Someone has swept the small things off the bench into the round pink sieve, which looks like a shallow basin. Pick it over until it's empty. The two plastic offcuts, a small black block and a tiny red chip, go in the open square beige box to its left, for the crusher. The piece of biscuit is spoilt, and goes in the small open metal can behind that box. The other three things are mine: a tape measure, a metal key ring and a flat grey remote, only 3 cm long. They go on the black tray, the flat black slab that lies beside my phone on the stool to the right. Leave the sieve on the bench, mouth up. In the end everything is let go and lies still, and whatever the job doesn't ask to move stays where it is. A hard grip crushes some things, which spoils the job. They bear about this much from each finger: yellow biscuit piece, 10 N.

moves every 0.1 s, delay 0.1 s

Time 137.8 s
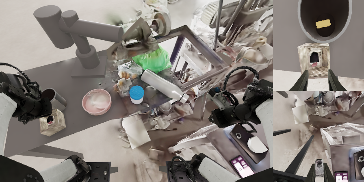C559 R583631290489598519596505527014 L399626295477595522592513538035

R542502511509491499500
R546500513511492498500
R550499515512493496500
R550500514512493496500
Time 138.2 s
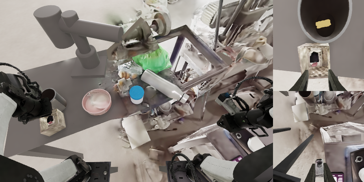C559 R594637287485597519595509529014 L399626295477595522592513538035

R550502514511493496500
R551502513511494496500
R551503513510494496500
R552503512510495496500
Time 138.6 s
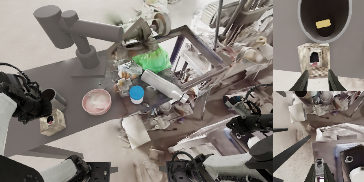C559 R607642286484596522595509530014 L399626295477595522592513538035

R552504511510495496500
R552505510510495496500
R552506509510496497500
R552506509509496497500
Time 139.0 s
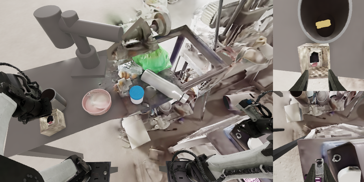C559 R620647286483595525595509531014 L399626295477595522592514538035

R551506509509496497500
R546507508509496497500
R540508508508496497500
R533507507507497498500
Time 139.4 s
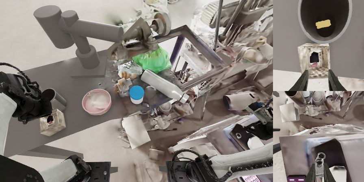C559 R633652285483595527595508532014 L399626295477595522592514538035

R529505509507497498500
R525502509507497498500
R519502509507497498500
R514503509506498498500
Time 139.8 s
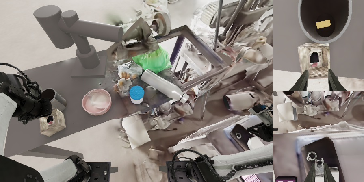C559 R639655285482594528594508533014 L399626295477595522592514538035

R512504509506498498500
R512505509506498498500
R510506509506498498500
R509507508506499498500
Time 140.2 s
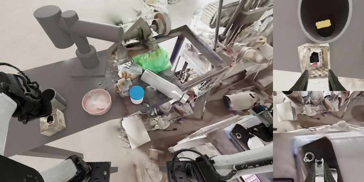C559 R640657286483594529594507533014 L399626295477595522592514538035

R509506508505499499500
R506505507505499500500
R504504506505499501500
R505502507505499500500
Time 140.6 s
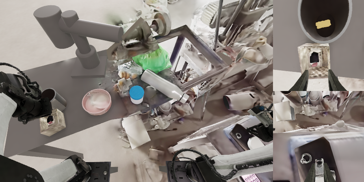C559 R641659286484594529594506534014 L399626295477595522592514538035

R505501507505499500500
R504501506505499500500
R504501505504499500500
R505499504503499499500
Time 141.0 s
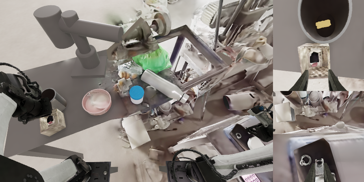C559 R641660287483593531594506534014 L399626295477595522592514538035

R505498504
R505497503
R505496502
R503498501
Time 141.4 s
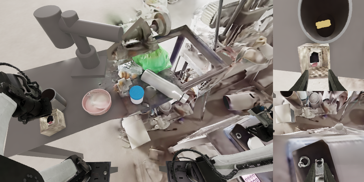C559 R642660287483593533594505535014 L399626295477595522592514538035

hold
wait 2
R500507499
R501512498
R501514498
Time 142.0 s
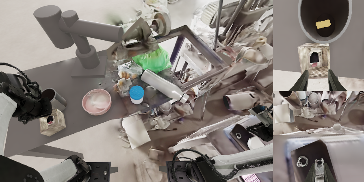C559 R643660288484593534594504535014 L399626295477595522592514538035

R499515498
R498514497
R497514497
R496515497
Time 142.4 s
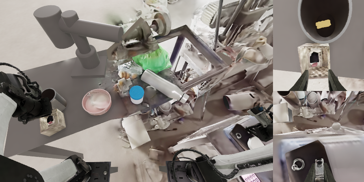C559 R644663288485593534594502535014 L399626295477595522592514538034

R494515496
R492516496
R491515496499500503500
R491513495499500503500
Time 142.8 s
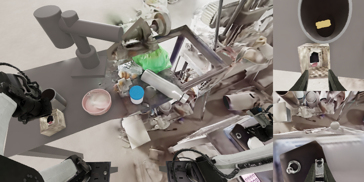C559 R645665288486593534594501535014 L399626295477595522592514538034

R490511495499500503500
R490509495499500503500
R490508496499501503500
R490507496499501503500
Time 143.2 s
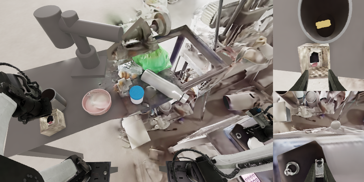C559 R645666288486593534594501535014 L399626295477595522592514538034

R490507496499501503500
R491506496499501503500
R496503498
R498501499
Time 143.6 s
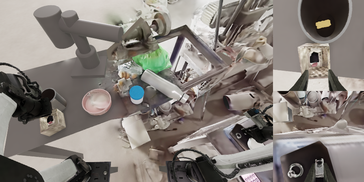C559 R643668287484593534594503535014 L399626295477595522592514538034

hold
hold
R499500500500500500514
R500500500500500500512
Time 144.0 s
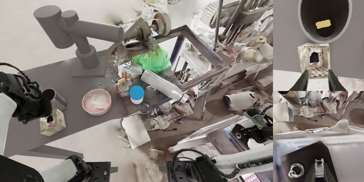C559 R643668287484593534594504535016 L399626295477595522592514538034

R500500500500500500507
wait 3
R500494500
R500488500
R500479500
R500470500
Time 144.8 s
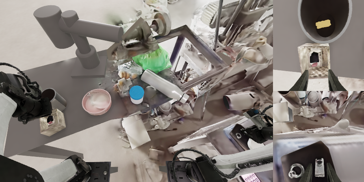C559 R642668287484593533594504535026 L399626295477595522592514538034

R492458502
R486447504
R481441506501500497500
R474446505
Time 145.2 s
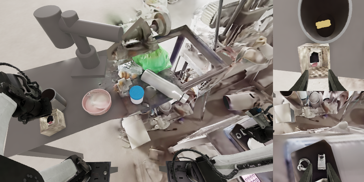C559 R641661287484593534594504534026 L399626295477595522592514538034

R476465504
R481480503
R488488501
R491489501
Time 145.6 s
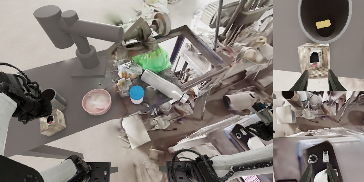C559 R637652287485593534594503534026 L399626295477595522592514538034

R492489502
R493489502
R494489502
R497491502
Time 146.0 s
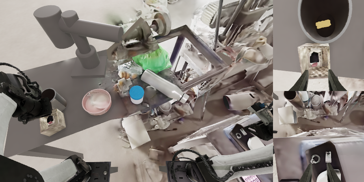C559 R635652287483593533594505534026 L399626295477595522592514538034

R498495501
hold
hold
hold
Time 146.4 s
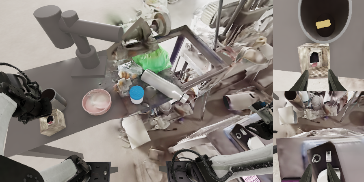C559 R634650288484593533594504534026 L399626295477595522592514538034

hold
hold
hold
hold
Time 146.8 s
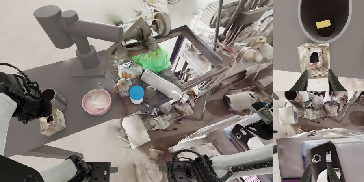C559 R634650288484593533594504534026 L399626295477595522592514538034

hold
hold
hold
hold
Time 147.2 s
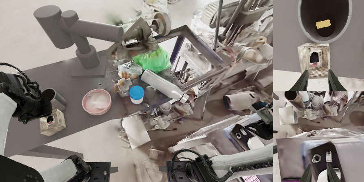C559 R634650288483593533594504534026 L399626295477595522592514538034

hold
hold
hold
hold
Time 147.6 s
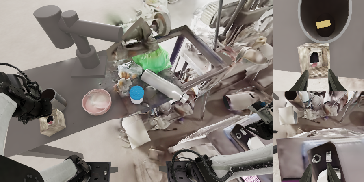C559 R634650288483593533594504534026 L399626295477595522592514538034

done
